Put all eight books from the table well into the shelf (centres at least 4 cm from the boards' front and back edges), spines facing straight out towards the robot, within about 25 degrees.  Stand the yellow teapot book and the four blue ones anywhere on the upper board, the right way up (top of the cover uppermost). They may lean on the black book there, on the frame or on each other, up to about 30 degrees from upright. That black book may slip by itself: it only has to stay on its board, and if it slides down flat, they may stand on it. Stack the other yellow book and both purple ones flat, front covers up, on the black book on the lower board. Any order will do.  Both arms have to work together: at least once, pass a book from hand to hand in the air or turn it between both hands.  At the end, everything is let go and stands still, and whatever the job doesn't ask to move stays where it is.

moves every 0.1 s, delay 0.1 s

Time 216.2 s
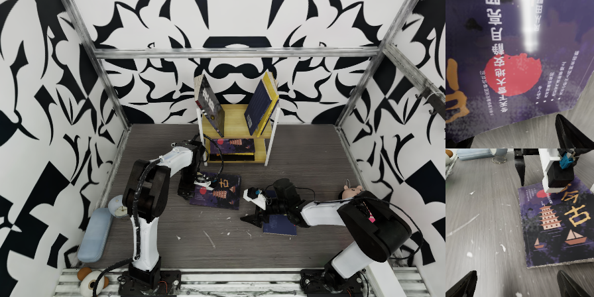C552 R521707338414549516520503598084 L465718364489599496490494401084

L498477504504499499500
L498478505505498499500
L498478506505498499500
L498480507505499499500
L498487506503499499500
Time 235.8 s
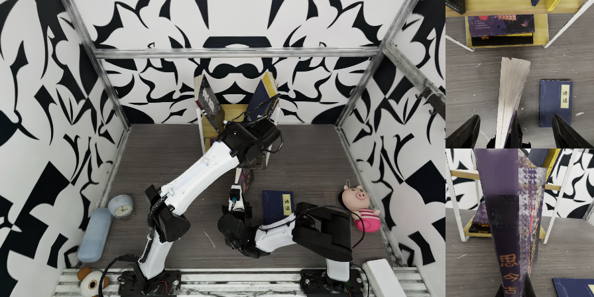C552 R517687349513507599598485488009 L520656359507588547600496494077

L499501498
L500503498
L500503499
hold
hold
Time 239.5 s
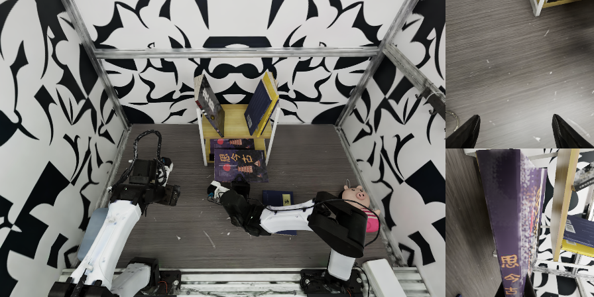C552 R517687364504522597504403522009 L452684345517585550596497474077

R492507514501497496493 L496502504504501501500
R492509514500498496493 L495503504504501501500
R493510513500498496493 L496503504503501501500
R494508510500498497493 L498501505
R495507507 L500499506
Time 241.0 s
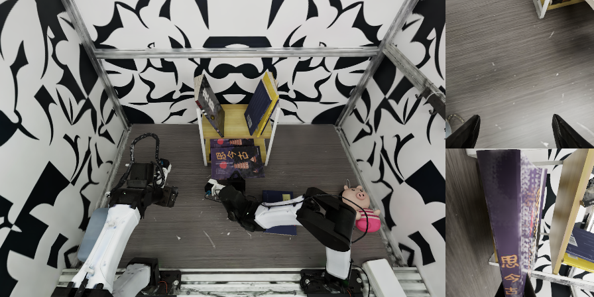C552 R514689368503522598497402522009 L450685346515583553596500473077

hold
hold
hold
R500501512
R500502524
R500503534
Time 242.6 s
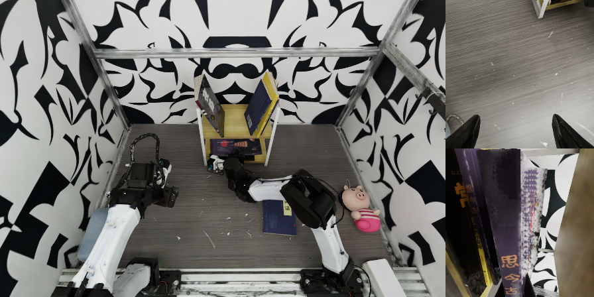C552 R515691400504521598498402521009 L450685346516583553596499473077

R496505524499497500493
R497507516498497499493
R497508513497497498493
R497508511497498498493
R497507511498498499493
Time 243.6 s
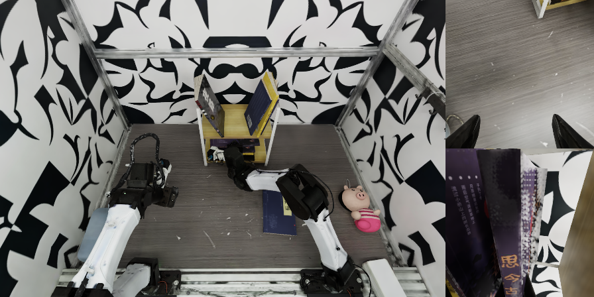C552 R514693412502522598498402522009 L450685346516583553596499473077

R498509505495499499493
R499509502496499499493
R500508500
R499507500
R499505500
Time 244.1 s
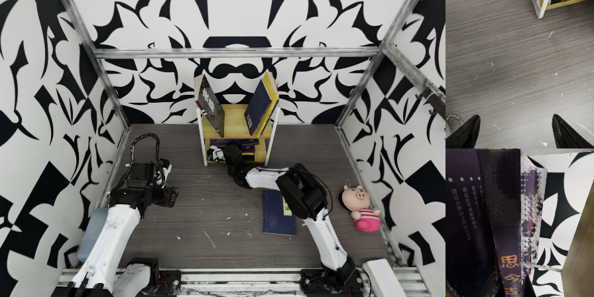C552 R513694413502525597497403525009 L450685346516583553596499473077

R500505500
R500504500
R500503500
R500502500
R500502500
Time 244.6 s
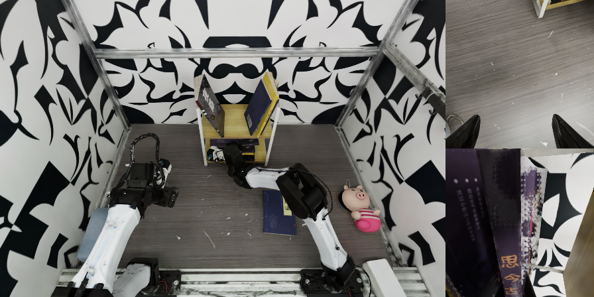C552 R513695413501525597497403526009 L450685345516583553596499473077

hold
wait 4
R500502501497500500514
R500503502494500499513
R500504501491500499520
R501506499489500499510
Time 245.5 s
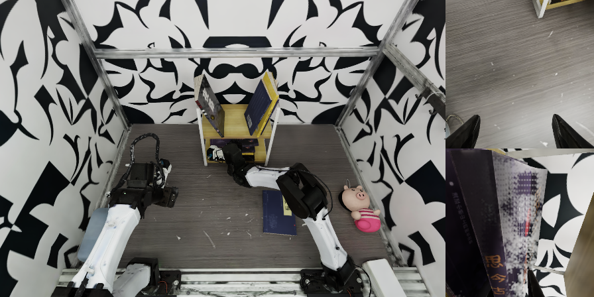C552 R513694414501528596497404528023 L450685345516583553596499473077

R501509495489500499509
R502510492490500499505
R502508486492500499500
R501503482495500499500
R501498477
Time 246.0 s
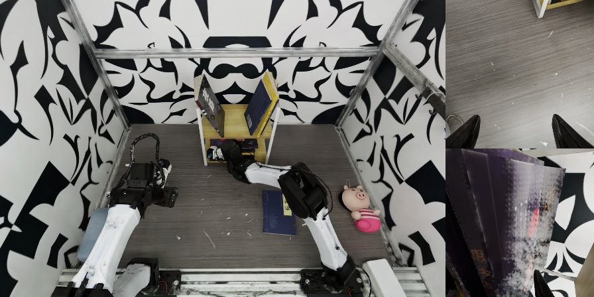C552 R513698413502538592497408538034 L450685345516583553596499473077

R502495472
R501493464
R500491459
R501490456
R502488457
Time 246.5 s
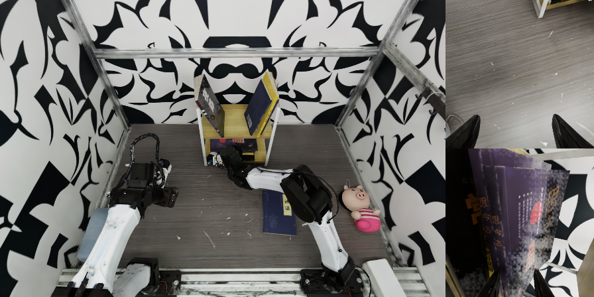C552 R513699402501540592495408540034 L450685345516583553596499473077

R504486462
R506486475502503501500
R507488479502503501500
R507491480502503501500
R507492478
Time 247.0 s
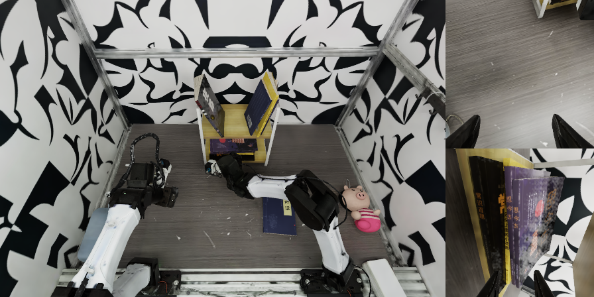C552 R513697394501540592496408540034 L450685345516583553596499473077

R504490478
R504488481
R505488483
R506489483
R506491483
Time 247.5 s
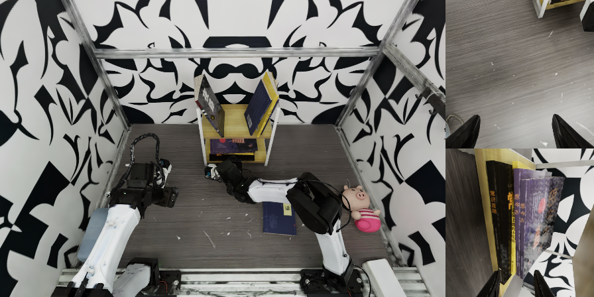C552 R512697389501540592496408540034 L450685345516583553596499473077

R506491484
R506491488
R506491490
R506491491
R506491491
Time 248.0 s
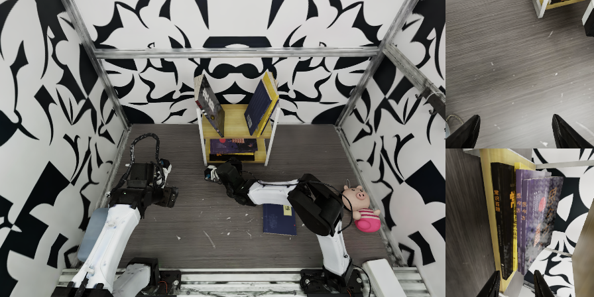C552 R512697387501539592496408539034 L450685345516583553596499473077

R506491491
R505492493
R503496496
R503501498
R502504499
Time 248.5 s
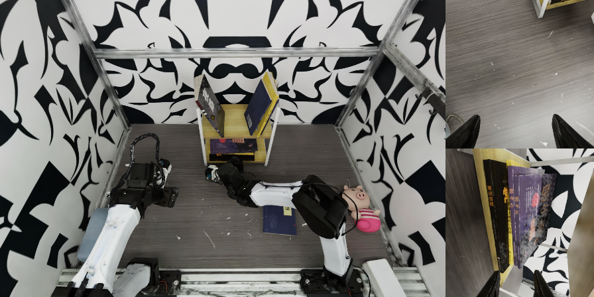C552 R513694385502538593498407538034 L450685345516583553596499473077

R501504499
R500502500
R500502500
R500502500
R500502500
R500502500
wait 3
R507504496492499501500 L514504496502501499500
R515507492484498503500 L528508493504503499500
R514505493485498503500 L527507494504502498500
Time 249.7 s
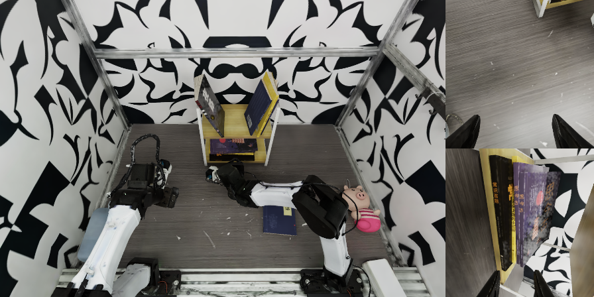C552 R514696383502543590496410543034 L454687343517583553595499470077

R518503491482498506507 L527505497506500498500
R521508489478497506507 L527504500508498497500
R524512486474496507508 L536507497509500497500
R526513484472496507505 L538507497509500496500
R524513481471496507507 L537505500509498496500
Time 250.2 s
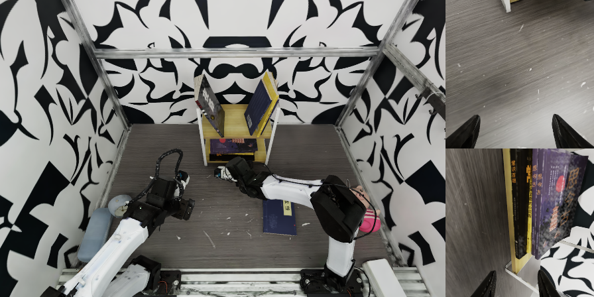C552 R523696381498561579501421561044 L467692338523581554592499462077

R522514479470495508500 L537504502510497495500
R512509483478495506500 L524500506508496496500
R510505485479496507500 L525501505508495496500
R510502485479496508500 L528502504509496496500
R507499488482496508500 L527503502508498496500
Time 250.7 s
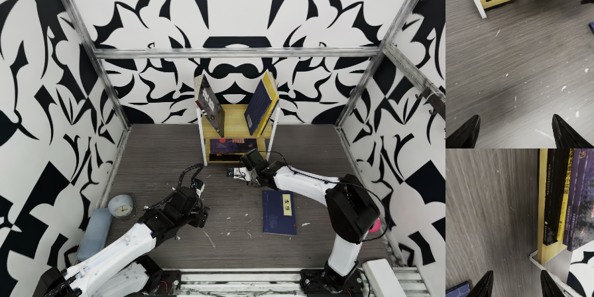C552 R533702375493583556503444583049 L482696335528576559591500458077

R511498488481496508508 L529504501508498496500
R512499486480496508508 L532502503509497495500
R510499487482495507500 L532502501508498495500
R511500485481495507500 L534504500508498495505
R511501483480494507500 L535503501509498494505
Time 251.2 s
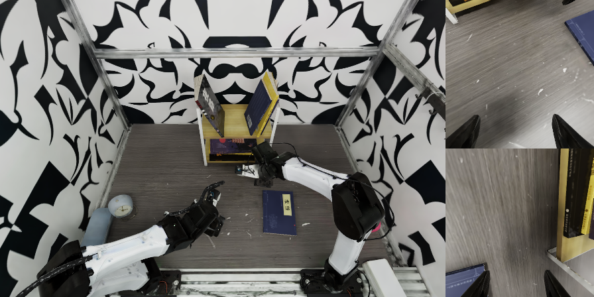C552 R539703373488591540507461592056 L493700331532572561588501453077

R510501485481494507500 L534503501509498494500
R512504484479494507508 L537503499509499494500
R512507482477494506508 L539501500510498493500
R511510481477494506500 L537501500509498493500
R512512479476494506500 L540498500509499492500
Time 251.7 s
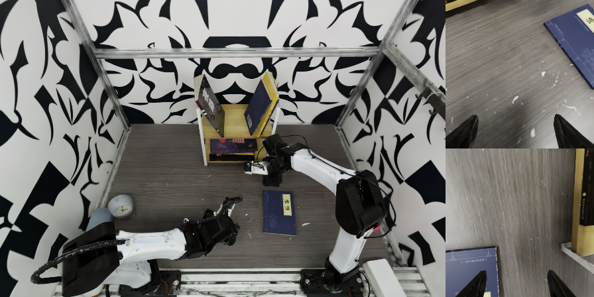C552 R546702370481596519507482598064 L507707326536568564586503449081

R513512477475494507500 L544494501510499491500
R512510479477494507500 L545492501510499491500
R513509479476494507508 L546494500510500491500
R513508477475494508508 L546496500510500491500
R511506478476495508500 L542496500509499491500
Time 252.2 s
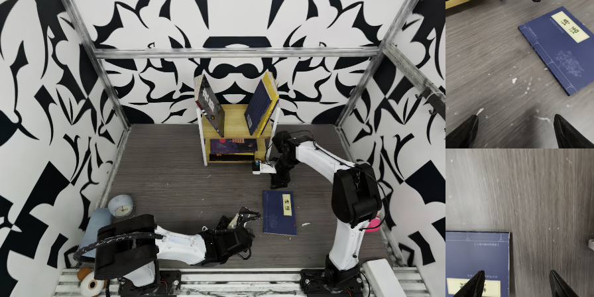C552 R553705368477597500505501600069 L520710323541562567584504445081

R513508475475495508500 L542500499508500491500
R513508474475495508500 L540500499508500491500
R509507476478496508500 L532500501507499493500
R507510476480497507505 L527503501506499494500
R504511477483497507505 L523504503505499494500
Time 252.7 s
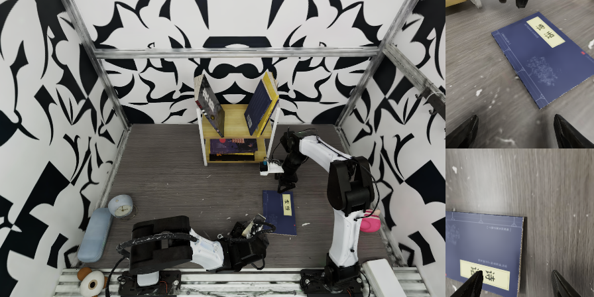C552 R559709364473594479502522598072 L533714321546556569582504443081

R502511480485497507500 L520506503505499495500
R500513483487498506500 L515506503504499497500
R498513484489499505500 L511503503504499497500
R497512484490499505500 L509502504503499497500
R497513484491500505500 L508503503503499498500
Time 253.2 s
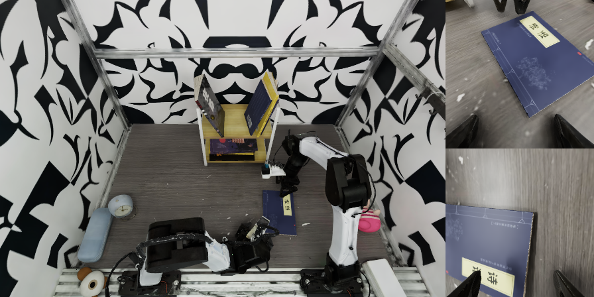C552 R561713361472592472499529596075 L538718321548553570582502443081

R497511486491500505500 L507502503503499498500
R497512488492500504500 L506503503503499499500
R497512489492500504500 L506504503503498499500
R497513489492500504500 L505507503503498499500
R497512488492500504500 L503507502
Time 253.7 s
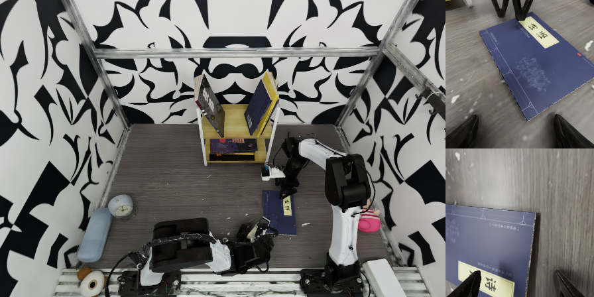C552 R561715361471591471499530596075 L539719321548551571582501443081

R497509488492500504500 L501507501
R497507488492500504500 L500507501
R497506488492500504500 L500507501
R497506487492500504500 L500507500
R497506487492500504500 L499506500
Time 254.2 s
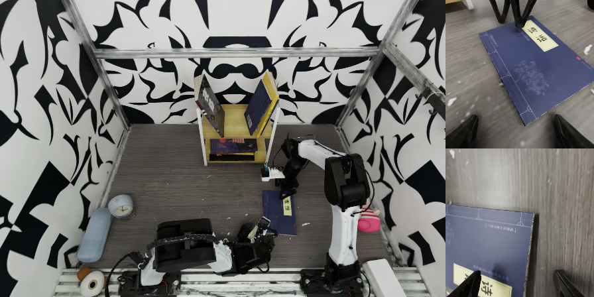C552 R561717361471591471499529596075 L540719322549549572583500444081

R498505487492500503500 L498506500500500503500
R499505488493500502500 L497507499499501504500
R500505489493500500500 L497506499499501504500
R502506490494500499500 L497506499499501503500
R502506491495499498500 L497506499499501503500
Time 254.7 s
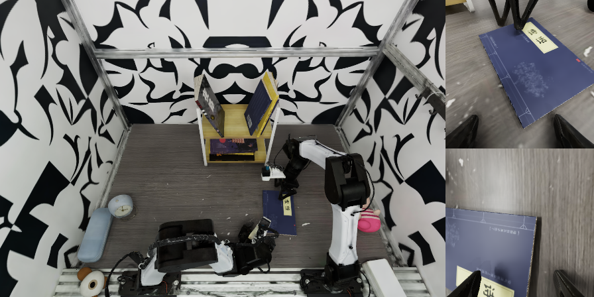C552 R560716360466589469498532595075 L540719322549548573583500444081

R503506492496499497500 L497506499499501503500
R503506493496499497500 L497506499499501503500
R503506493496500497500 L497506499499501503500
R503506493496500497500 L497506499499501503500
R504506494496500497500 L498506498499501503500
R504506494497500497500 L498505498
R504506494497499497500 L498504499
R504506494497499497500 L497504499
R504506494497499497500 L497504499
R504506494497500497500 L498504499
R504506494497500497500 L497504499
R504506494497500497500 L498504499
R504506494497500497500 L498504499
R504506494497500496500 L498504499
R504506494497500497500 L498504499
R504500494497500497500 L498499501
R504494493497500497500 L498495503
R503495489497500496500 L498495504
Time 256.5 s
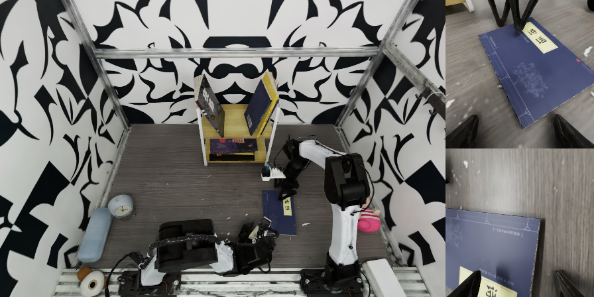C552 R560716359465588467497534594075 L540719322548549573583501444081

R503496487498500497500 L498495505
R502497486500500497500 L498496506
R502497486500499497500 L498496507
R501498490501499497500 L498496508
R501499493503499496500 L498496509
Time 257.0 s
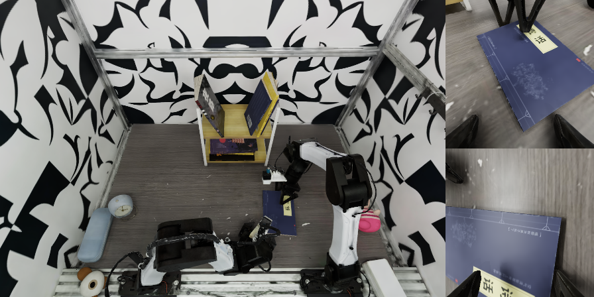C552 R560716355465586464497538592075 L541719323549550572582502443081

R501499491502499496500 L498496509
R500499489502499496500 L497496509
R501499491501499496500 L497496509
R501499491500499496500 L497496509
R501498491499499496500 L497496509
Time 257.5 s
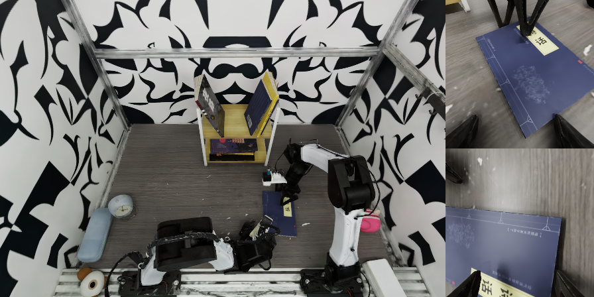C552 R560716354465587466497535594075 L541719323549550571581502442081

R501498491499499496500 L497496509
R501498491499499496500 L496496509
R501498491499499496500 L496496509
R501498491499499496500 L496496509
R501498491499499496500 L496496509
R501498491498499496500 L496496509
R501498491498499496500 L496496509
R501498491498499496500 L496496509
R501498491498499496500 L496496509
R501498491498499496500 L496496509
R500498488498499496500 L496496507
R500498485498499496500 L496496505
R500497484498499496500 L496496506
R500497484498499496500 L496496507
R500494483498499496500 L496496507
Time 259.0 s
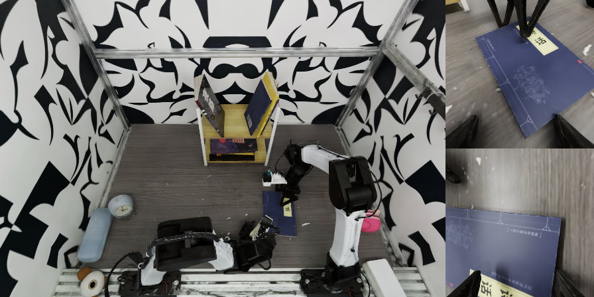C552 R560716354464588469498533594076 L541719323549550571581502442081

R500492483498499496500 L496496507
R500488483499499496500 L496496507
R500484483499499496500 L496496507
R500477481501499496500 L496496507
R500471480502500496500 L496496507
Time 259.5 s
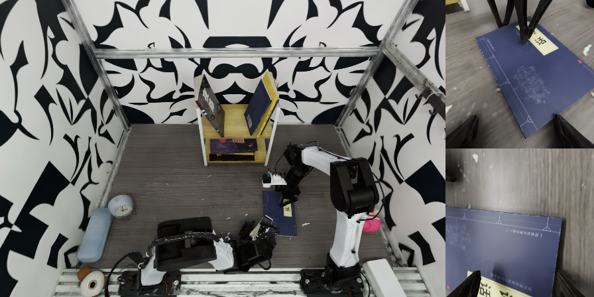C552 R560717353466590472498529596076 L541719323549550571581502442081

R500462478505500497500 L496496507
R498456476507499498500 L495496508
R498454472508499498500 L495496508501497499500
R497455470508500498500 L494496508502497500500
R497458467508500499500 L494496509502496500500
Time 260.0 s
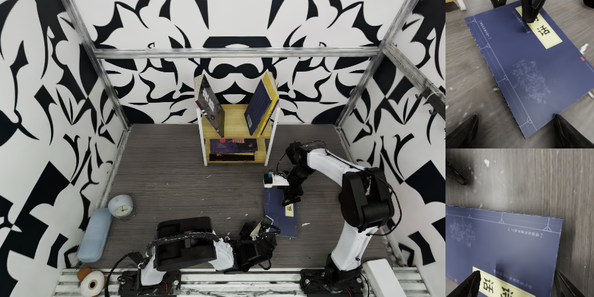C552 R560707351469594485498515599076 L542719322551551569580501440081

R497460464507500499500 L493496509502496500500
R497462461508500499500 L493495510502496500500
R497464458508501498500 L493495510502496500500
R497466455508501498500 L492496509502495500500
R498469453508501498500 L492496508502495500500
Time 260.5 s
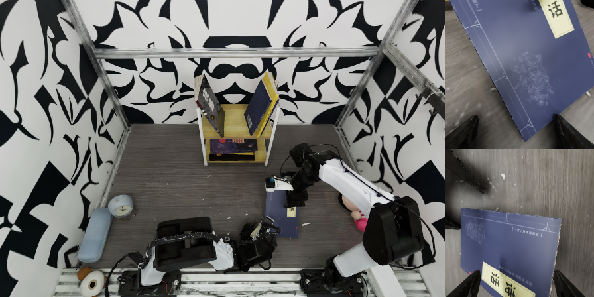C552 R558692343471596505497494600076 L542719322552551568579501439081

R499474451508501498500 L492496508502495500500
R500478450508502498500 L492496507503494500500
R501483450507502498500 L492496507503494500500
R502487451506503498500 L492497506502494500500
R503492453505504498500 L490493501503502496500
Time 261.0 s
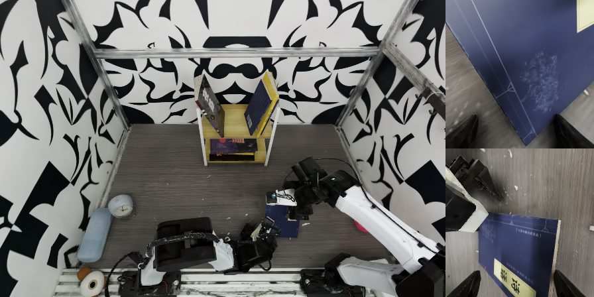C552 R555682329472593524495474596076 L542719321552551568579501439081

R504495455505504498500 L488490496503509492500
R506499461503505498500 L489485494503516489500
R509502468502505498500 L496479495502520487500
R511503476501506498500 L506474497501523485500
R510503481500506498500 L512469496501524483500
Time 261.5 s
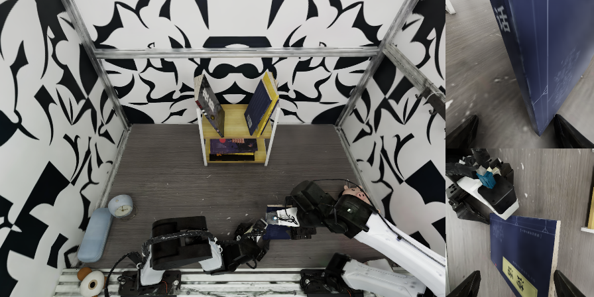C552 R554679317471590534494463593076 L537719320565548559567500426081

R510504483499505498500 L516465496500525481500
R510504485498504499500 L519460495500526478500
R511505486498504499500 L523455494501527476493
R510505488497503499500 L525451493502528475493
R511505489496503499500 L527446493503528474491
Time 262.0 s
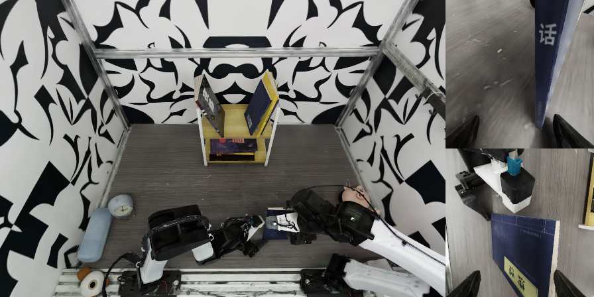C552 R553679315472589537496460592076 L538718320581545538546491412077

R511505490496503499500 L528441494504528472495
R510505489496502499500 L530436497505528471492
R510505490496502499500 L530431499507528469494
R509505491496501498500 L529428500508528468491
R508505492496501497500 L526429499509528469493
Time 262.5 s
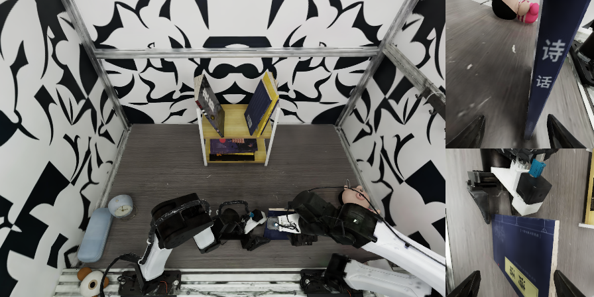C552 R554679315471588538498460592076 L543714319594534507515478404064

R508505493496501497500 L520437498509520473486
R506505493497500497500 L514443497510513477489
R506505493497500497500 L511447498510507480494
R506505494497500497500 L509452502510503482500
R506505494497500497500 L509454504510501483500
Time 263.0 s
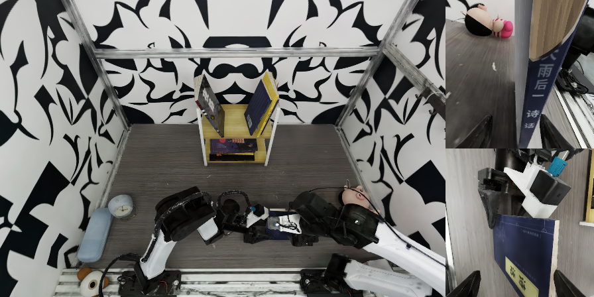C552 R555679314472588538500461592076 L547709317597522488494475403049

R506505494497499497500 L509454506510500483500
R506505494497499497500 L508457507509500485487
R506506494497499497500 L507462506508499486487
R505505494497499497500 L505467504507499488493
R505505494497499497500 L503472503507499490500
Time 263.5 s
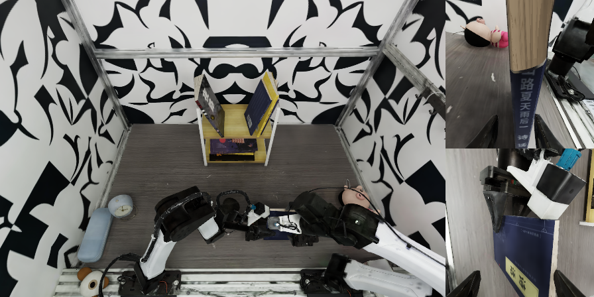C552 R555679314472588538500461592076 L549703318598514488491479403037

R505505494497499497500 L502480503505499493500
R505505494497499497500 L501489502504499496500
R505505494497499497500 L500496501502499498464
R505505494497499497500 L500501501501499500464
R505505494497499497500 L500502502500499501485
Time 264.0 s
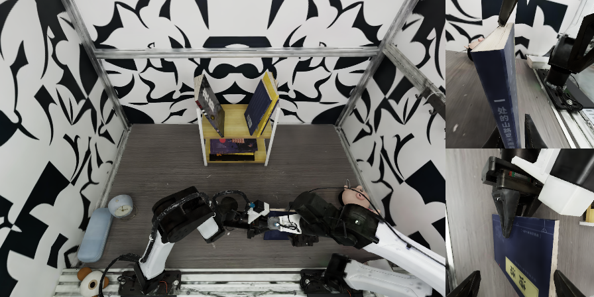C552 R556680313473589536499462593076 L549697318599508488490483402007

R501503497 L499503502502499501494
R494495502501499503500 L499503504500498501494
R492493503502498504500 L499503506499497501494
R492479508502498504500 L499503506499497501494
R492467513501499504500 L499503506499497501494
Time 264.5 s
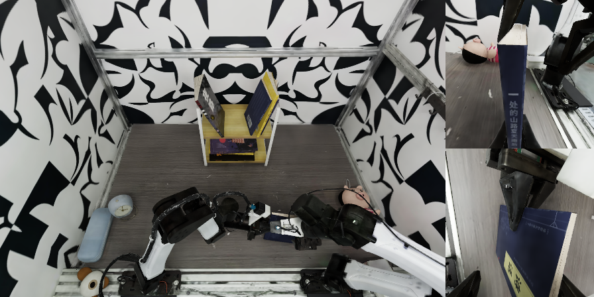C552 R558682312478592533498466594077 L550697317599508486487485402007

R492462514501499505500 L499503506499497501494
R490459517504499507500 L497500505
R490462518506498506500 L497497501
R490463519507498506500 L497494498
R490466521509499506500 L497493494
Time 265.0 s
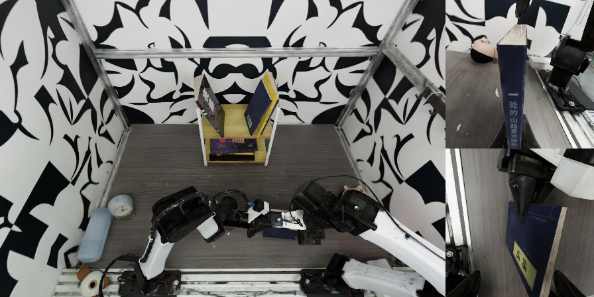C552 R558673312480595523496475597077 L549697321599509492493484402007

R491469522509500506500 L497492491500504500494
R491473521510500506500 L498493489501505500494
R491477521511500506500 L497492489501505500494
R491480519511500506500 L496491489501506499494
R490481519511501507500 L496489488501506499494
